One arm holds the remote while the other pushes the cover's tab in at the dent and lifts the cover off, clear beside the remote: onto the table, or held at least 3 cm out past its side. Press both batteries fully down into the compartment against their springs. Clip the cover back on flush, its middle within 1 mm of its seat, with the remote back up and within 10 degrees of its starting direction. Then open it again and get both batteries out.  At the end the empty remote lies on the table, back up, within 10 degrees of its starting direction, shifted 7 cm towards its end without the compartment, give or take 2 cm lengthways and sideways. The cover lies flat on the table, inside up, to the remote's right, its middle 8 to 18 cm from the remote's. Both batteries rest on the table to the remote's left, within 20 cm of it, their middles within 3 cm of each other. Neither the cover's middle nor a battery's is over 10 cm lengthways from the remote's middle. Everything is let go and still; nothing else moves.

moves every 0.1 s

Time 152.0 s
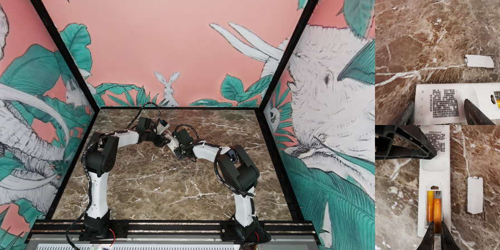C550 R486713377470585543582499558009 L467714400567565536557486419064

R497507503
R497508504501500501500
R498508504
R498508503
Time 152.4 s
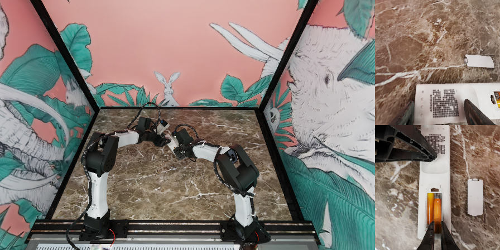C550 R486713377470585543582499558009 L467714400567565536557486419064

R498507502
R498507502
R498507502
R498507502
R498507502
R499507502
R499507502
R499507502
R498507501
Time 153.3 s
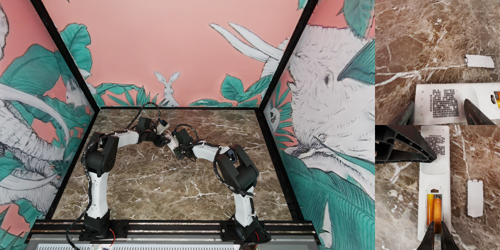C550 R486713378470585544582499558009 L466714400567565536557486419064

R499507500
R499507500
R500507500
R500507499
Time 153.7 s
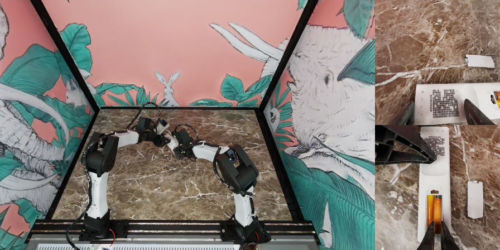C550 R485713378469584544582499558009 L466714400567565536557486419064

R500507499
R500507499500500499514
R500507499
R501506499
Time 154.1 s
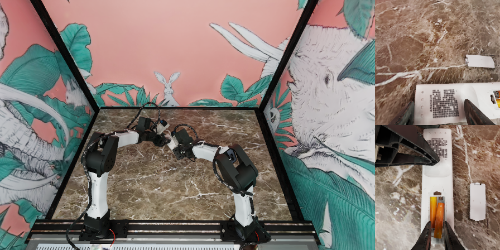C550 R484713378468584544581500558018 L466714400567565536557486419064

R503507499499500498495
R504507499499500498495
R504507499
R505506497
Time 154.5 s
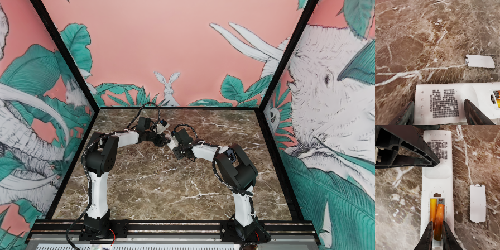C550 R484713379468583545581500559014 L466714400567565536557486419064

R505506497
R505506497
R505501497
R505496498499501499500
R504479499502501501500
R504462499504501503500
R507460495502501501500
R509459492500500500500
R507464495
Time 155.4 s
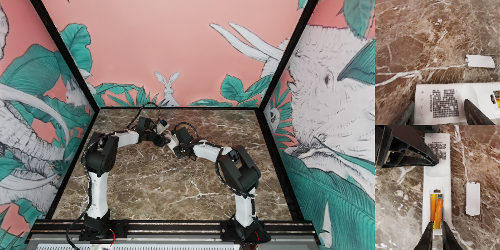C550 R485708377468584544581500559014 L466714400567565536557486419064

R505473497
R505495496498500499500
R505512495496500497500
R504510497497500498500
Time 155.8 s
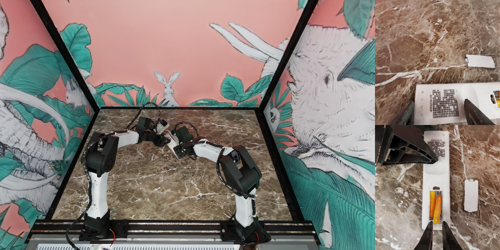C550 R486709376470586542581500559014 L466714400567565536557486419064

R503508497
R502499498
R502494499
R502494499
R502494499
R502494499
R502494499
R502494499
R502494499
R502494499
R502494499
R502494499
R502494499500500500495
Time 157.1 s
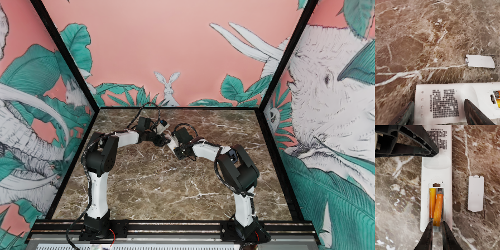C550 R486712376471587540581500559012 L466714400567565536557486419064

R502494500501500500495
R502495500
R501495501
R501495501
R501495501
R500499500500500501500
R498502499
R498502500
R498501500
R497503503
R496505505501500501500
R495507506502500501500
R495508508
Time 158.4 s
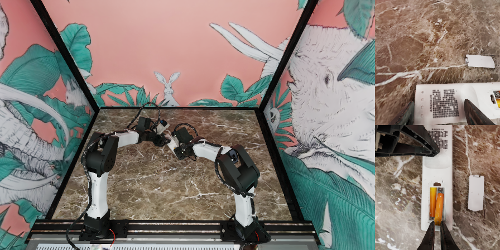C550 R486711376470587539581500559009 L466714400567565536557486419064

R494509509503500501500
R494510509503500501500
R495512509
R495514507501501501500
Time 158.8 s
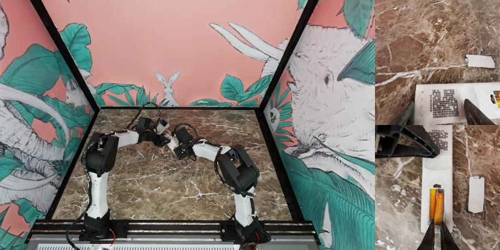C550 R486712376470587540580500559009 L466714400567565536557486419064

R496513506
R496513506
R497513505
R497513505
R497512505
R497512505
R497512505
R497512505
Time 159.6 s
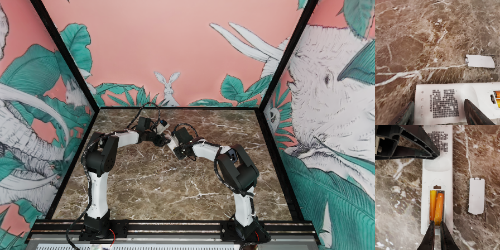C550 R486712377470586540580500560009 L466714400567565536557486419064

R497512505
R498511504
R498509503
R497508503
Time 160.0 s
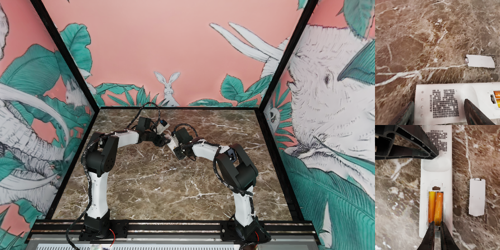C550 R486713377470586541581500559009 L466714400567565536557486419064

R497508502
R497508502
R497508502
R497508502
R497508502
R497508502
R497508502
R497508502
R497508502
R497503503501500501500
R497497504502500502500
R496496506503500502500
R495495508504500503500
R495495508504500503500
R495495507504500503500
R494481508506500504500
R494466509508500506500
R494463509508500506500
R494460509508500506500
R494472508506500504500
R495485507504500502500
R495487507503500502500
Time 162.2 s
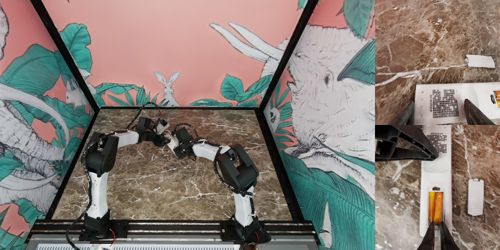C550 R486712377470586541581500559009 L466714400567565536557486419064

R495486507503500503500
R494486507503500503500
R495486507503500502500
R495486507504500502500
R495486507504500502500
R495486507503500503500
R495486507503500503500
R495486507503500503500
R495486507504500502500
R495486507504500502500
R495487507504500502500
R495486507503500503500
R494486507503500503500
R494486507503500503500
R495486507504500502500
R495486507504500502500
R495486507504500502500
R495486507503500503500
R495486507503500503500
R495487507503500503500
R495487507503500503500
R495487507504500502500
R495487507504500502500
R495487507504500502500
R495487507503500503500
R495487507503500503500
R495487507503500503500
R497495505502500501500
R500504503501500500500
R500506503
R500507503501501499500
R500507503
R500506503
R500504504
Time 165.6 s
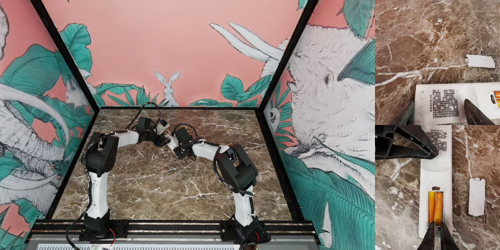C550 R486713377470587540581500559009 L466714400567565536557486419064

R500502504
R500502503
R500502503
R500502503
R500502504
R500502503
R500502503
R500502503
R500502503
R500502503
R500501502501500500505
R500500500500500500505
R498498502501500501500
